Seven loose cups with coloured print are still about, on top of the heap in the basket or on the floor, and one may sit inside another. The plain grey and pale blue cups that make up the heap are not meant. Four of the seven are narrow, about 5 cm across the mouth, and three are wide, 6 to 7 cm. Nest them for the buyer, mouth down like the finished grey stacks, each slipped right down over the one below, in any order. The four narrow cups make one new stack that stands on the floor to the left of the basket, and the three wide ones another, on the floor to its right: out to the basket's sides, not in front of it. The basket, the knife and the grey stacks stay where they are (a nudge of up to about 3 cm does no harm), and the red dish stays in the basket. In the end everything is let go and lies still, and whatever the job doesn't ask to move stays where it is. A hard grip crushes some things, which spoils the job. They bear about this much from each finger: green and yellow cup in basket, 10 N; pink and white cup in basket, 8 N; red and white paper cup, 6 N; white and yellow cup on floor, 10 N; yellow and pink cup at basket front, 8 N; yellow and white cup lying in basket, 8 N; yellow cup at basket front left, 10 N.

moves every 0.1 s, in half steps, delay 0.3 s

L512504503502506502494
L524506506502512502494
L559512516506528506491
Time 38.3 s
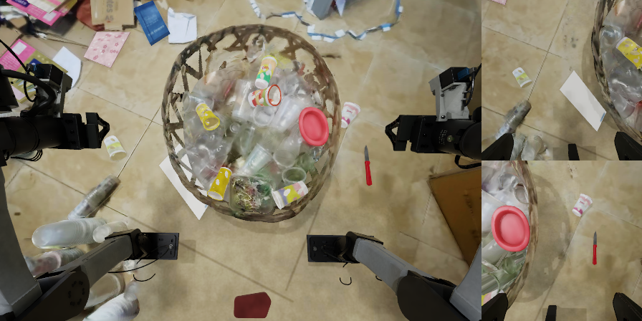C576 R591619296501587549600500498092 L416617303504588547600499495092

L586514524511540511493
L616520524509548515490
L628520523507548520493
L630520529508542524500
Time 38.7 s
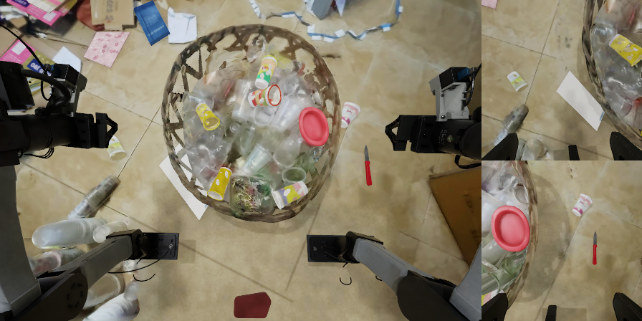C576 R591619296501587549600500498092 L425621306509588546598500481081

L629530537508536526500
L627536541510530525500
L625534541514528523500
L625532543519530521500
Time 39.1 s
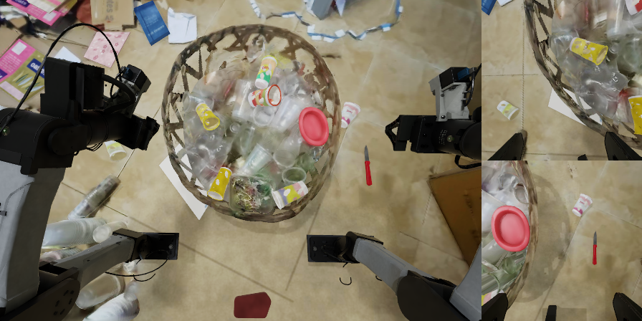C576 R591619296501587549600500498092 L451625310515588545586510451075

L625528545525534520500
L627524545532538522500
L629524545534542524500
L629522545536544528500
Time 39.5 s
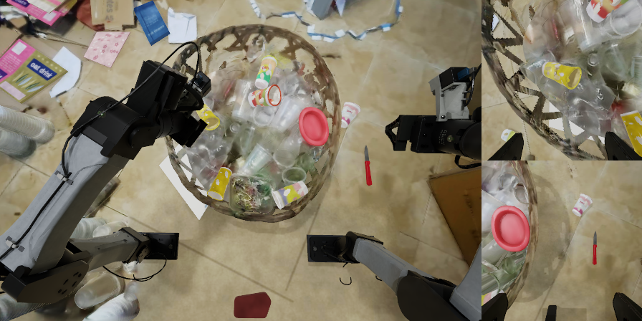C576 R591619296501587549600500498092 L478634316518584550570525433075

L632520547540544531500
L630514553542540529500
L624514556542538527500
L588518556534526522500
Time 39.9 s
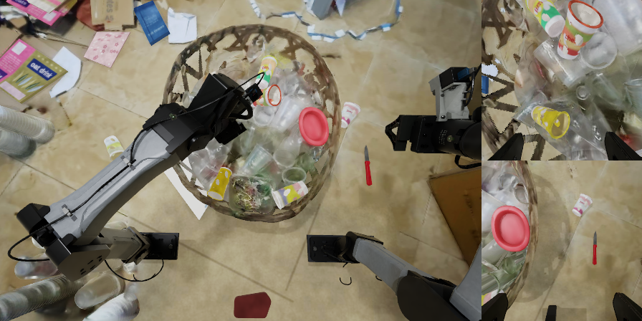C576 R591619296501587549600500498092 L499641321522579558551541424075

L558522554525516516500
L531510544517508509500
L518496533512504503500
L512482523510500499500
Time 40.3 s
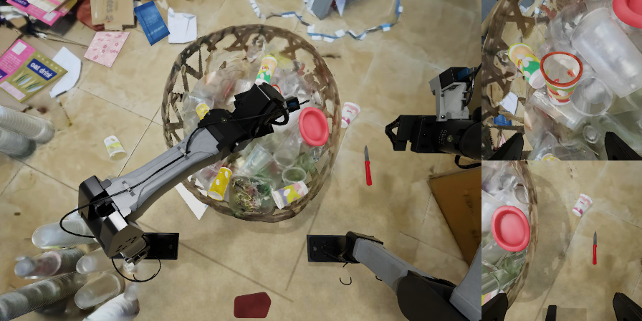C576 R591619296501587549600500498092 L516650328525572565531558425075

L511474519510500497500
L509474517508498497500
L509476515508498497500
L509478515508498495500
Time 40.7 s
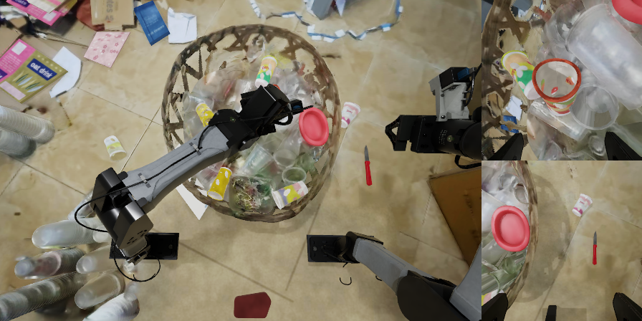C576 R591619296501587549600500498092 L518652330524571566527560425075

L507482514506498498500
L507482514506498498500
L507482514506498498500
L507482514506498498500
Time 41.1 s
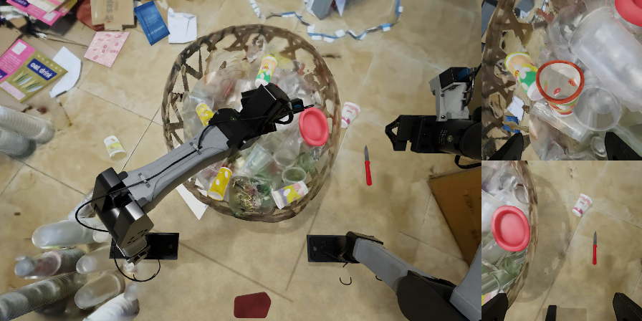C576 R591619296501587549600500498092 L518651330524570567528561426075

L507482514506498496500
L507480514506498496500
L505484510506498498500
L507484510
L505484510
L505486510
L507486510
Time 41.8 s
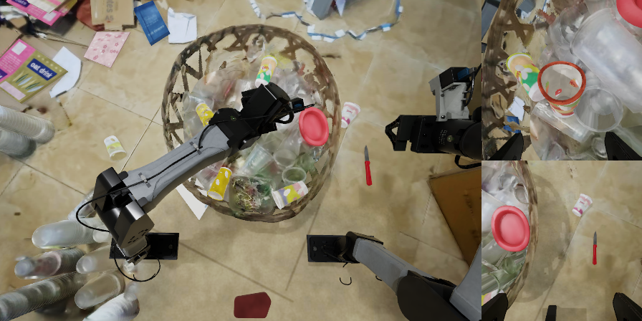C576 R591619296501587549600500498092 L518651331524570567528561426075

L507486510
L507486510
L505486510
L505486510
L505488508
L504490506
L504490506
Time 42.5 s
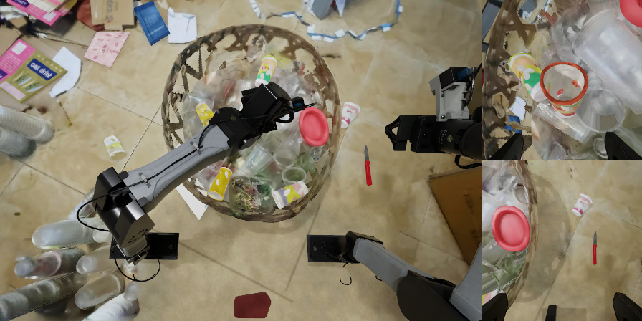C576 R591619296501587549600500498092 L518650331524569568528562427075

L504490506
L504490506
L502498506504500494500
L498506504505502492500
L499530510507508483500
L497546508505512482500
L492530507503512484500
L496512506501510488500
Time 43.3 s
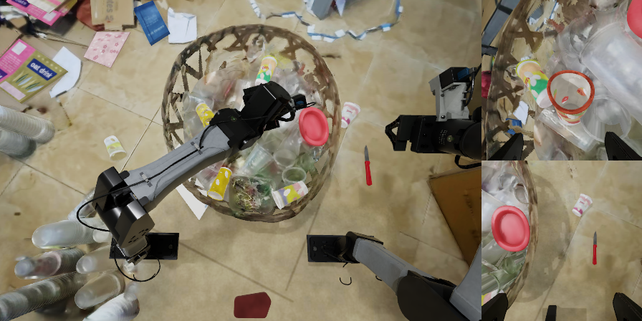C576 R591619296501587549600500498092 L520654334529563572532564430075

L507500508501508490500
L509500509501508490500
L505510510499506492500
L503520510498506496500
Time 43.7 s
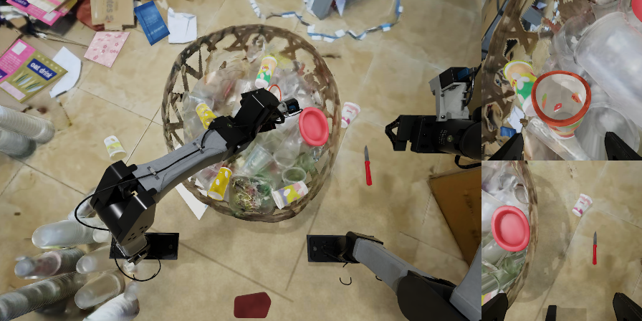C576 R591619296501587549600500498092 L521657336535560572534564431075

L503530508494506498500
L505534508494506500500
L507528510496504500500
L507518510
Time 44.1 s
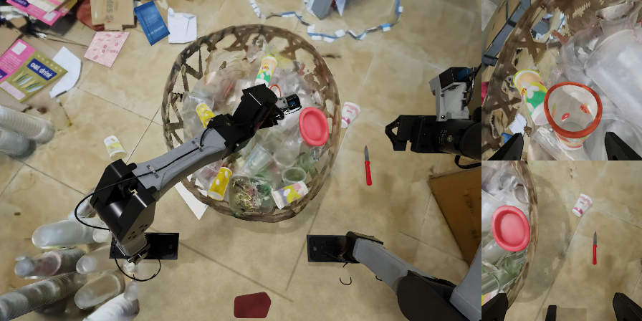C576 R591619296501587549600500498092 L522656338538557573535564432075

L505508508
L505498508
L504492506500504494500
L504492506
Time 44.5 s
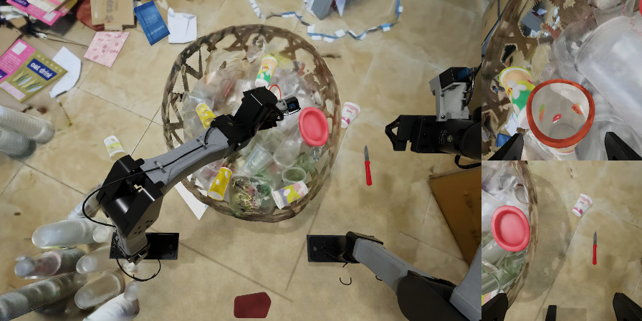C576 R591619296501587549600500498092 L522661339537559571534563430075

L504494506
L504494506
L504494506
L502494506
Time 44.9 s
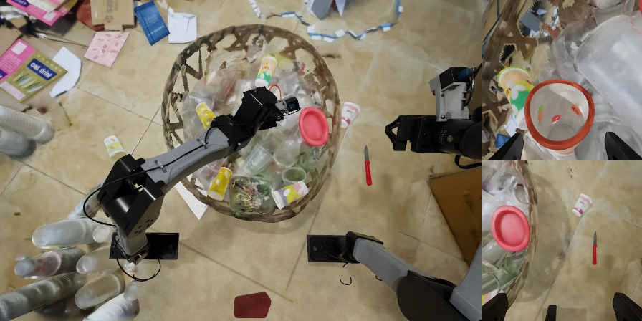C576 R591619296501587549600500498092 L522661339538559571534563430075

L504494506
L504494506
L504494506
L504494506
L504494504
L502494504
L502494502
L504494502
L502494502
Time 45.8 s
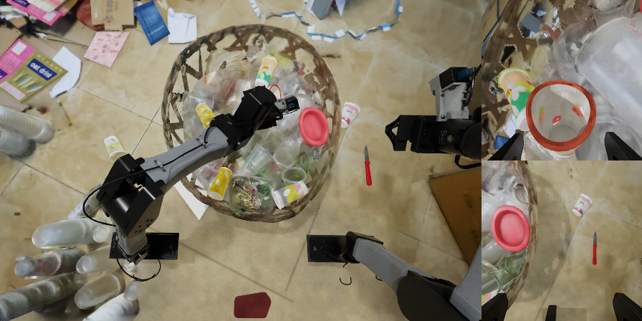C576 R591619296501587549600500498092 L522661339539559571534562430075

L502494502
L502494502
L502494502
L502494502
L502494502
L502496502
hold
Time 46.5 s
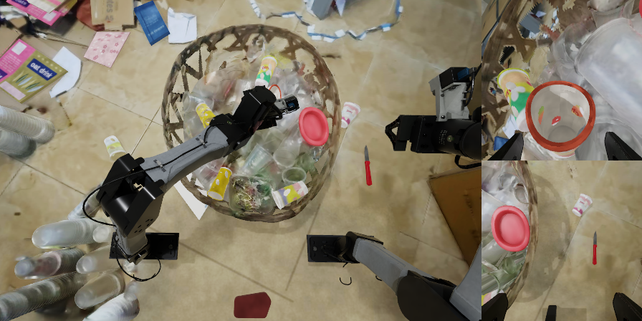C576 R591619296501587549600500498092 L522661339539559571534562429075

hold
hold
hold
L502502506500500500495
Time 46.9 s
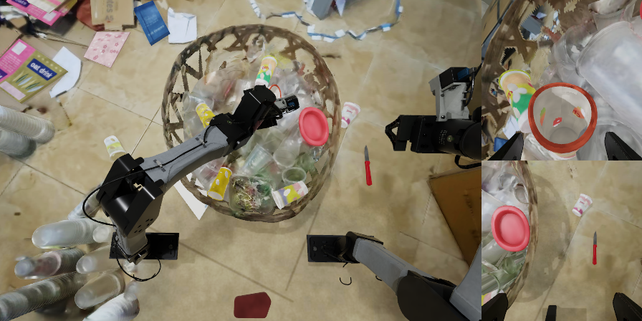C576 R591619296501587549600500498092 L522660339540559571534562429075

L505506510500500500495
L505510510
L505514510
L505516510
L505512510
L505512512
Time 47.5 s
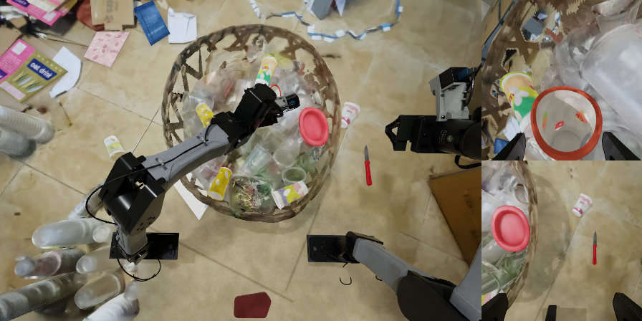C576 R591619296501587549600500498092 L523661341540558571534562430070

L507512512
L505514512
L505518512
L500500500500500500500
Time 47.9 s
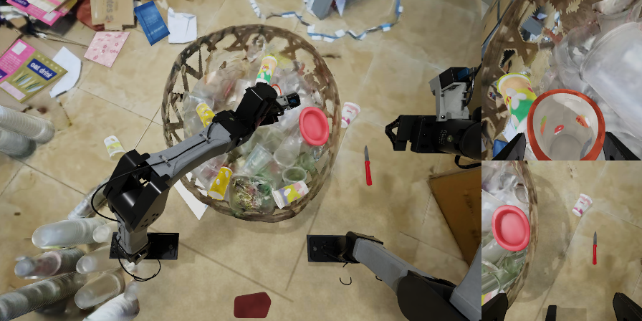C576 R591619296501587549600500498092 L524661343540558571534562430070

L500500500
hold
hold
L498502494500500500507
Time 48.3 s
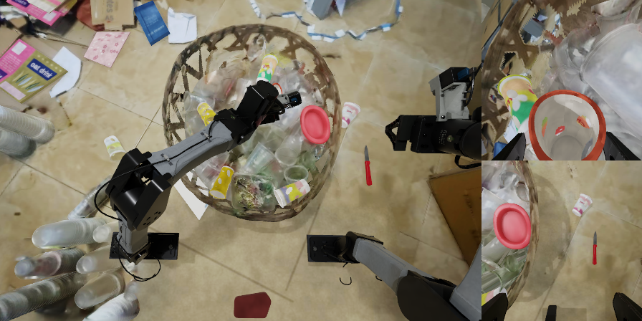C576 R591619296501587549600500498092 L525661343541558571534563430070

L497504490500500500507
L497504490500500500505
L497506488
L497506488
L497506488
